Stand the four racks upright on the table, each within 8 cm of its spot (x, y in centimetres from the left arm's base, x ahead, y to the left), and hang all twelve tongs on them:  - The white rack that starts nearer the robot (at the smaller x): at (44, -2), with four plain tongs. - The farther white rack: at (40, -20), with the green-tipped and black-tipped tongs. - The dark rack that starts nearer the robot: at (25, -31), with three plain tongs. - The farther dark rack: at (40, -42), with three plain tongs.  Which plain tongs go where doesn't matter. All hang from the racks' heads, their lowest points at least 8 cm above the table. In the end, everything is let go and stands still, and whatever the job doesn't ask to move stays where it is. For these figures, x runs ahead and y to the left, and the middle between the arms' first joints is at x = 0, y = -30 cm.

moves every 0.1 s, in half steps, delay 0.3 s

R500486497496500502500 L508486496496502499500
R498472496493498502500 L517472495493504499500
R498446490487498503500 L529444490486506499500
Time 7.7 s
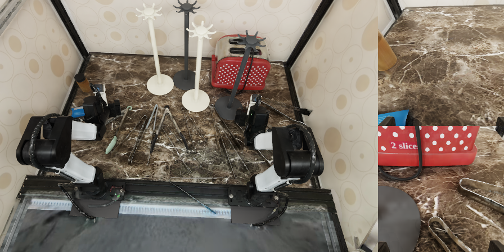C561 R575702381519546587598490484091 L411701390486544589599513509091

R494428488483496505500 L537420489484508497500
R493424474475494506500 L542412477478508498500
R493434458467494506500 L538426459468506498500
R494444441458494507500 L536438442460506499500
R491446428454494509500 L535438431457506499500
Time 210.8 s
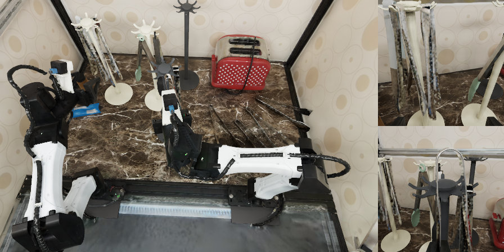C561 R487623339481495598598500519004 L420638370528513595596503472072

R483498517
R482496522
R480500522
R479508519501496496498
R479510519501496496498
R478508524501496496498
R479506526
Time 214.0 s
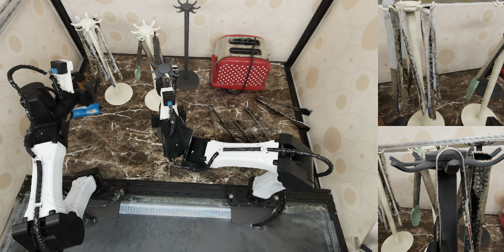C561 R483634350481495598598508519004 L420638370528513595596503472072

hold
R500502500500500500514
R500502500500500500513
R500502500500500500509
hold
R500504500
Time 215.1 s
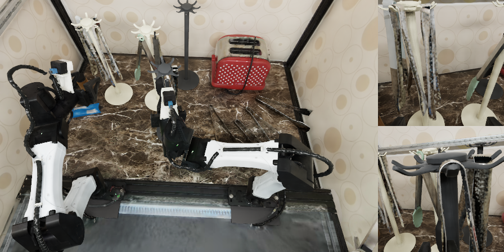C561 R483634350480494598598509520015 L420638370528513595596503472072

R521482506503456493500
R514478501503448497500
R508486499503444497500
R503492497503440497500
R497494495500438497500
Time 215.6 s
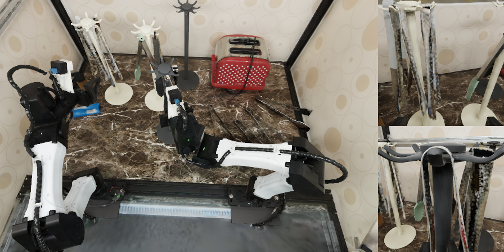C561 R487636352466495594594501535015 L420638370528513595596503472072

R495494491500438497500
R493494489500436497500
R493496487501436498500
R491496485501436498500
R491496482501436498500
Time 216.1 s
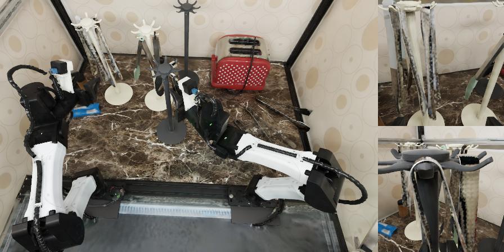C561 R491635356438496578579500562015 L420638370528513595596503472072

R488496483500434497500
R486492486500434497500
R486482486503434500500
R487472484504436501500
R489472481506452502500
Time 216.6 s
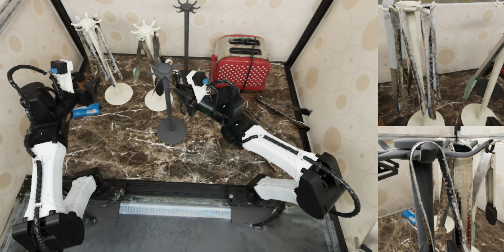C561 R493637359416499554554500584015 L420638370528513595596503472072

R491470482507452503500
R493472487507452503500
R493470492507462503500
R498472493507468503500
R498472490510468503500
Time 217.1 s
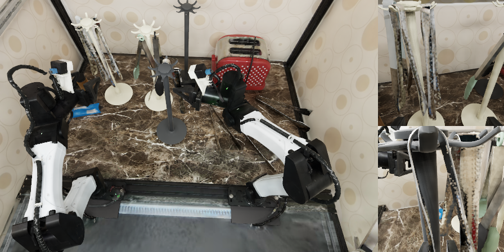C561 R492638360403500525525503597015 L420638370528513595596503472072

R498472493510476503500
R500476497509486502500
R501476493509492502500
R500476497509496502500
R500478500507498503500
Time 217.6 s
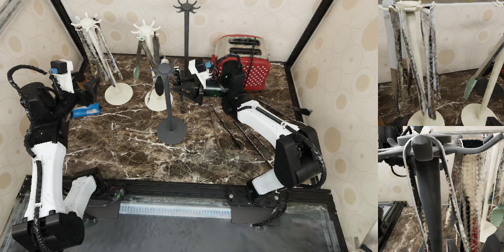C561 R492637361400500506506504600015 L420638370528513595596503472072

R500480503506500502500
R500482503506500502500
R502488504
R502496501
hold
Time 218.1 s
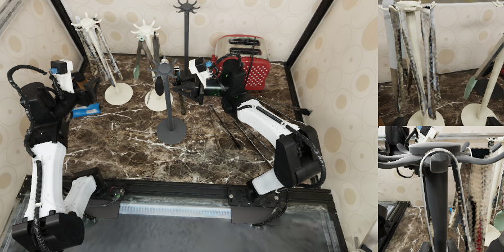C561 R492636360400499503503502600015 L420638370528513595596503472072

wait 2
R526502506
R554502510
R573512518494508495500
R579520520489512491500
R568538514478520485500
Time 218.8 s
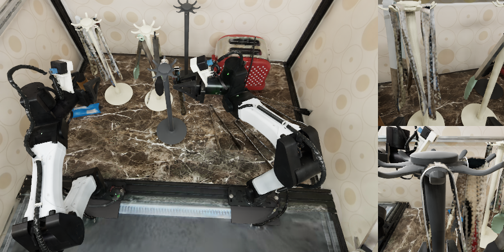C561 R494634361400498504504500600015 L420638370528513595596503472072

R558556514469524481500
R546572514464528474500
R542584518460532470500
R539588519461534466506
R539582519464534466506
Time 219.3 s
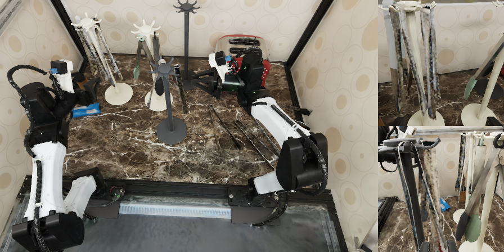C561 R508637368401504516517506598015 L420638370528513595596503472072

R537574514466532462505
R537572514467530461500
R537574512466530460500
R538580510464530458500
R539588509463528457500
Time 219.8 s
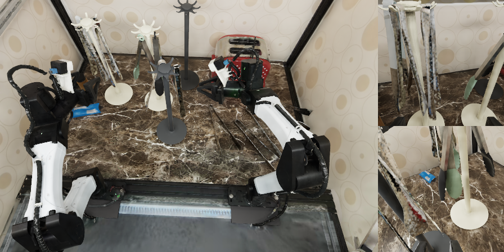C561 R514651372409528531538522590021 L420638370528513595596503472072

R541588507463526457500
R542584503463526457505
R540582499464524456505
R539578496464522456500
R541576494464522456500
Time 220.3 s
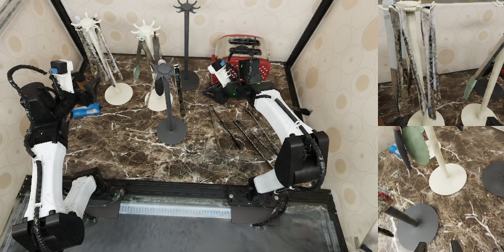C561 R521663376426555538559526577023 L420638370528513595596503472072

R543576491461524456500
R544574490461524456500
R546574488461526456500
R547572486462526454500
R548570482462524454500
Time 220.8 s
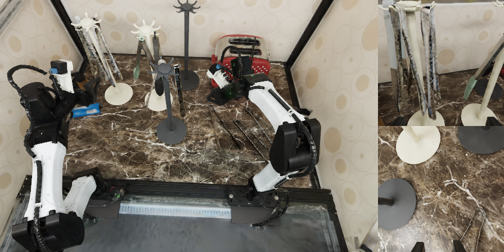C561 R527676378448578534574522563026 L420638370528513595596503472072

R545564482465524457500
R536548480472518467500
R532540477475516470500
R528534479479514472500
R522532482479514475500
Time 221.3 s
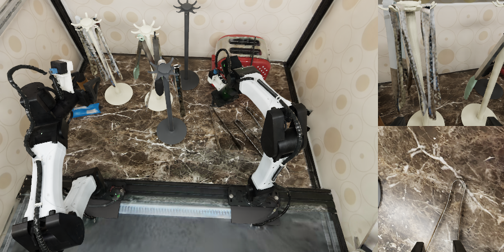C561 R534688380473594522586513549026 L420638370528513595596503472072

R521530481479512478500
R516524480482510481500
R515520478484508482500
R512520479485508483500
R513522480484508485500
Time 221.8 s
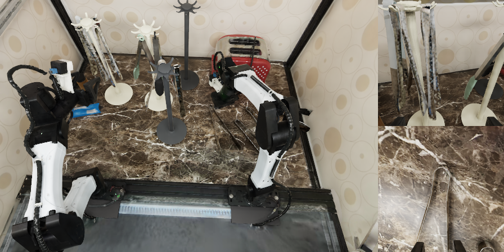C561 R537693380487598516591505542026 L420638370528513595596503472072

R515524478483508483500
R512518479486506486500
R509512479489504488500
R506506479491502492500
R505504481491502492500
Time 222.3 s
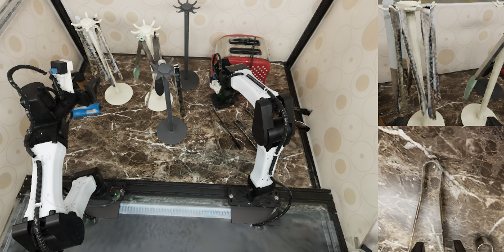C561 R539697380495599511592501538026 L420638370528513595596503472072

R505504481489502494500
R503504480491502495500
R502506481491502495500
R501506486494502495500
R502506491
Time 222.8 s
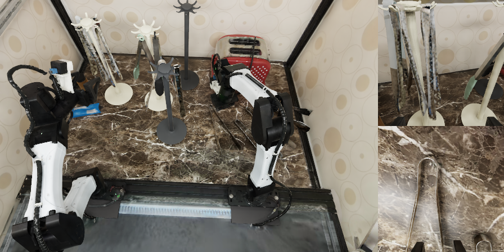C561 R539697379497600509593499537026 L420638370528513595596503472072

R503502497
hold
hold
hold
hold
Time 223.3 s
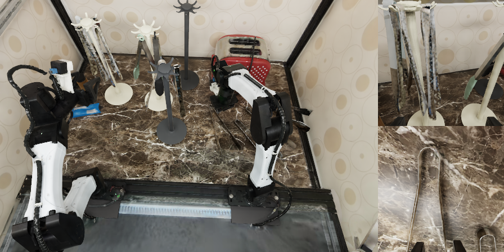C561 R539698377499600506593498537026 L420638370528513595596503472072

R504516508502494504500
R508530512503490505500
R507544511503486503500
R508552506500484503500
R501550506502486501500
R496544505503490503500
R493540505503492503500
R495536503503494503500
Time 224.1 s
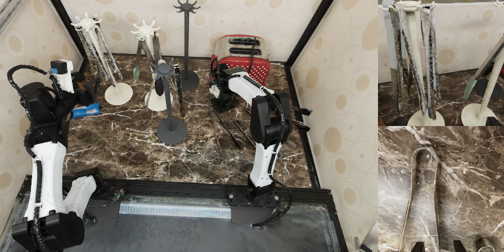C561 R541703378499600506591498541026 L420638370528513595596503472072

R496532505
R497528500
R498526499
R499526494499496502500
R499526494
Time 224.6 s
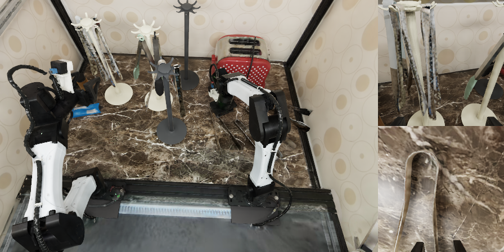C561 R540709378499600507590498543026 L420638370528513595596503472072

R499522494
R499516494
R498512496
R498510496
R498510496
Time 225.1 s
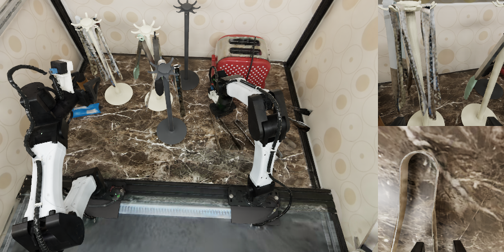C561 R540712378499600507590498543026 L420638370528513595596503472072

R499510494
R498510496
R500506497
hold
hold
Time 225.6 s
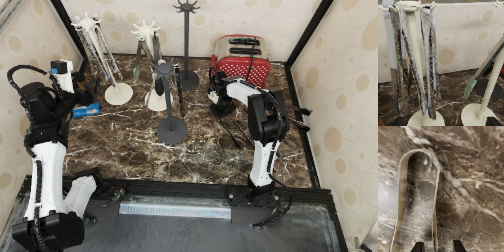C561 R541713378499600507590498544026 L420638370528513595596503472072

hold
R498500499498500499474
R498500499498500499474
R500500500498500499491
hold
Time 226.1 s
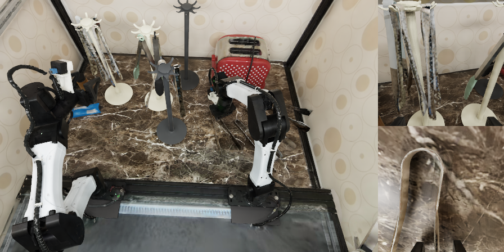C561 R540713378498600507589498545018 L420638370528513595596503472072

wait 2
R501476498
R501454498
R501430498
R498412499504502501498
R490390487515502504498
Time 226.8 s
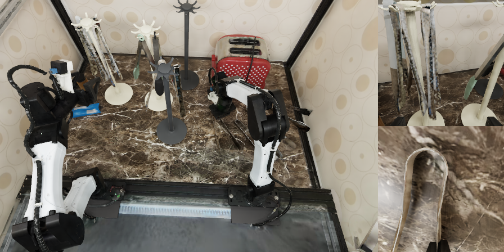C561 R540713378499600505589499545003 L420638370528513595596503472072

R480370474524502509498
R468346464534504512498
R462342454538504513498
R461356443540506514498
R462368439541508515498
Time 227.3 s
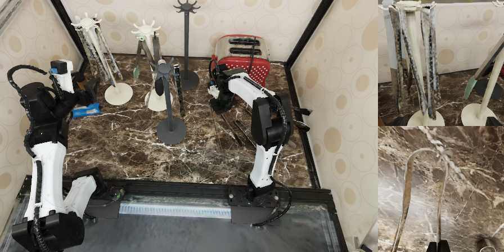C561 R538698377497599510589498545003 L420638370528513595596503472072

R462380441545510518498
R461384446548510520498
R461392453551512523498
R460398460554512525498
R461402466557512528498
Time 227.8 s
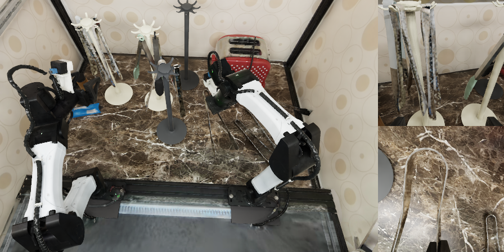C561 R529672364487593534589496546003 L420638370528513595596503472072

R463404473559512529498
R464402478559514532498
R464400481561514536498
R463400483561514539498
R465400482561516539498
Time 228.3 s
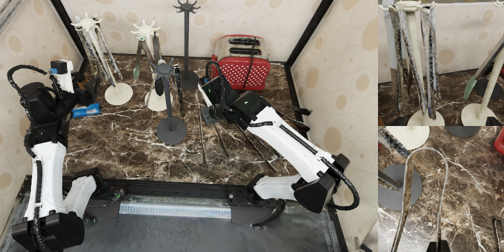C561 R520658350476579557588494546003 L420638370528513595596503472072

R464394484561516542498
R464392487560518546498
R464388487561518549498
R464384487560520550498
R462380490558522552498
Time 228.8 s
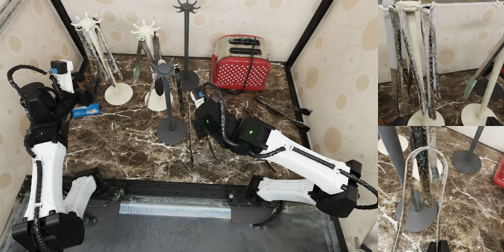C561 R511649342466558574588491547003 L420638370528513595596503472072

R459376493558524552498
R467382509554528548498
R472390521549530545498
R494404526537528540498
R510416523527522537498
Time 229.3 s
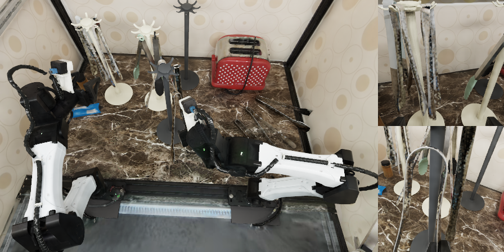C561 R498637335459523588589491544003 L420638370528513595596503472072

R521426519519518533498
R521438519516516528498
R516452518514514524498
R519460515511510522498
R521462509508508522498
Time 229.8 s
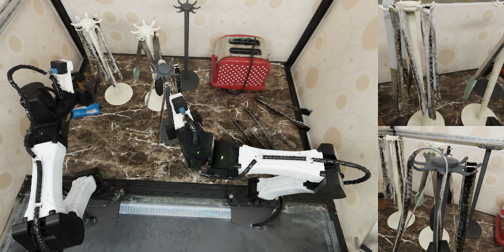C561 R492629338466503594594493534003 L420638370528513595596503472072

R523464503506506521498
R522466502505506519498
R522470502503506518498
R520472501503504518498
R517474501503504515498
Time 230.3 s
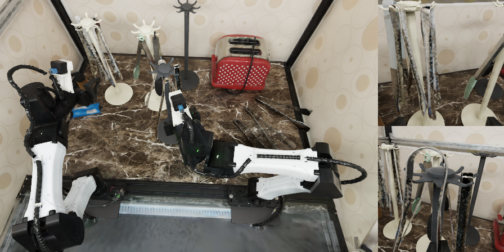C561 R491627340469498595595493531003 L420638370528513595596503472072

R516476500502502514498
R513480500502502510498
R507488501502500507498
R503496500
R497504500
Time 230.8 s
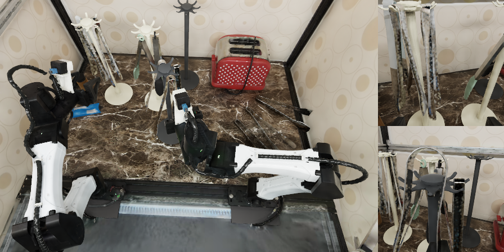C561 R493625341471496596596498529003 L420638370528513595596503472072

R496506499
R496504499
R496504499
R496504499
R496502499
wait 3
R492500509
R486500517
R484500523
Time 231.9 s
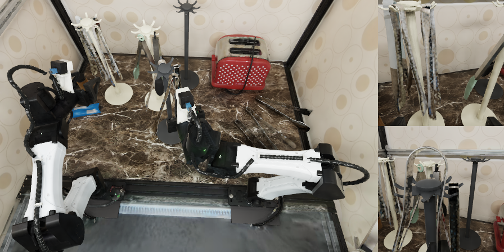C561 R494623341472494596596501528003 L420638370528513595596503472072

R484496523
R487486520
R491480518
R491480518501498506498
R489482520
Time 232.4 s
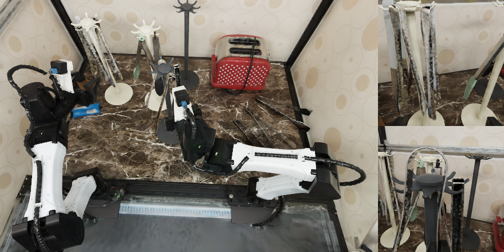C561 R492626344472495596596498528003 L420638370528513595596503472073

R487484526
R486486530
R486496527
R485506522
R487514513503498500498
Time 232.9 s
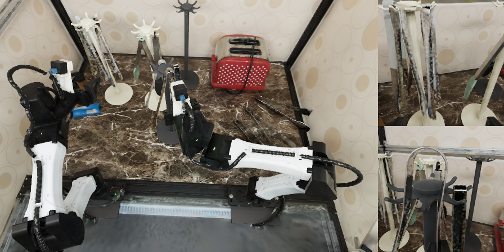C561 R491625347471495596596497528003 L420638370528513595596503472073

R494520508505500497498
R499520504504500495498
R500520503503500493498
R499514504505500494498
R502514504505502494498
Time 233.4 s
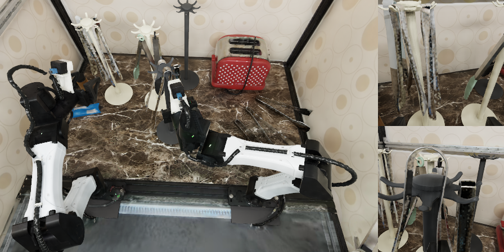C561 R490629351471495595596495529003 L420638370528513595596503472073

R502514504505502494498
R502514504504502495498
R501514506504502495498
R501514506
R499508504
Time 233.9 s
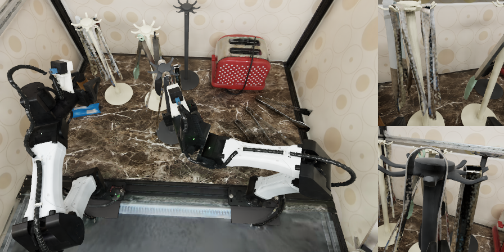C561 R490633351470495595595489529003 L420638370528513595596503472073

R500504503
hold
hold
hold
hold
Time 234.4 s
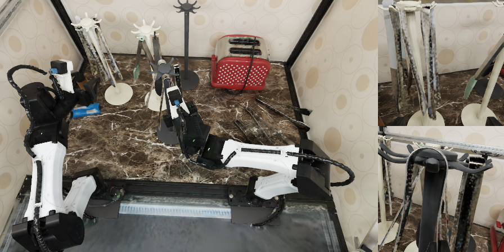C561 R490635352470495595595487529003 L420638370528513595596503472073

hold
hold
hold
hold
hold
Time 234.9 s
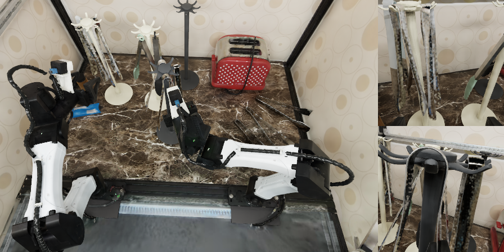C561 R490635352470494595595487529003 L420638370528513595596503472073

R500500500498500499514
R500500500498500499513
R500500500498500499510
hold
hold
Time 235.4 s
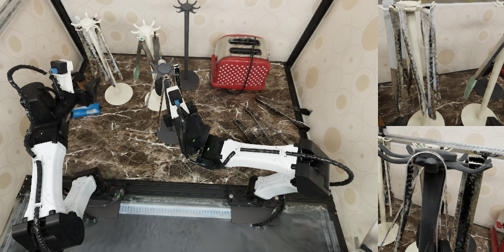C561 R490635352470494595595487529010 L420638370528513595596503472073

hold
R507500475
R515498450
R536496436
R554498433500502503500
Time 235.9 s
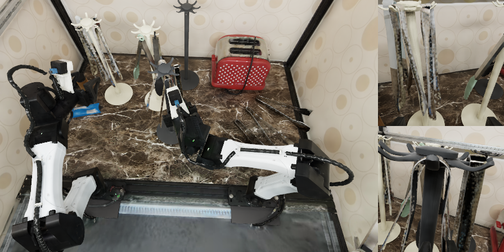C561 R490635352470495595595486529015 L420638370528513595596503472073

R578502470500506503514
R588506502500508503514
R589508520500506503508
R577516539500504500511
R559522548500500500510
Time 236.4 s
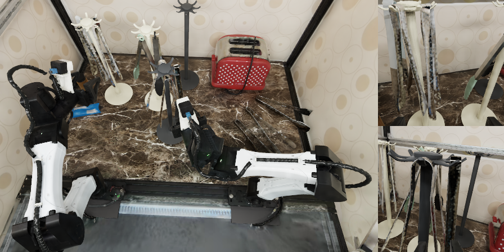C561 R498633342470493595595490530025 L420638370528513595596503472073

R546530555498496499505
R528536561496492499509
R515536564497488500509
R507536567496486502505
R493542569496484502509
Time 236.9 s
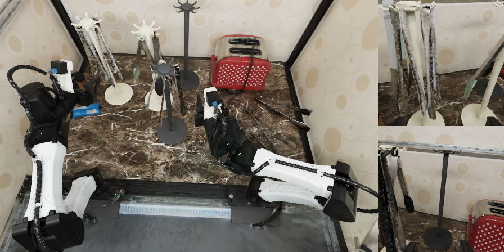C561 R516634353479492597598492520040 L420638370528513595596503472073

R485538570496484505508
R479530571498482506500
R475522572498482509508
R472508573503482513508
R467496573507484513500
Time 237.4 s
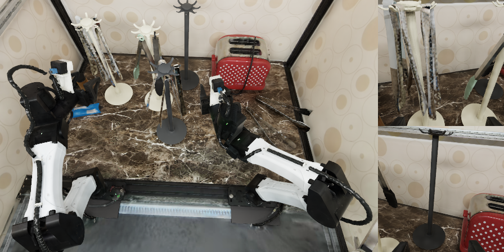C561 R521644369479498598597491521054 L420638370528513595596503472073

R472484547510486513500
R472486547508486512507
R472488554510488513507
R469498573508488512500
R477498551508490509500
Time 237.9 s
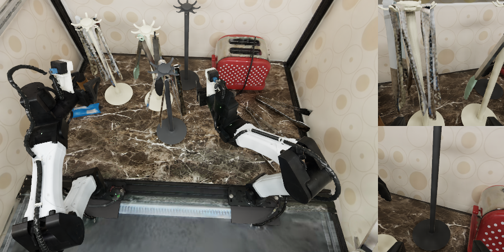C561 R518653384473504596596493527063 L420638370528513595596503472073

R477498548508488509500
R472494554510488510500
R468502572510488510500
R474502551507490508500
R475504547507490508500
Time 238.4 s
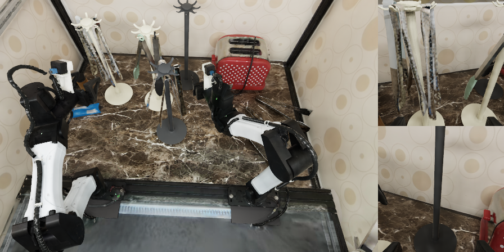C561 R515658395469504595595495531068 L420638370528513595596503472073

R475496547508490509500
R473500556510490510500
R478506549507492508500
R484502533508492506500
R484494526508492506500
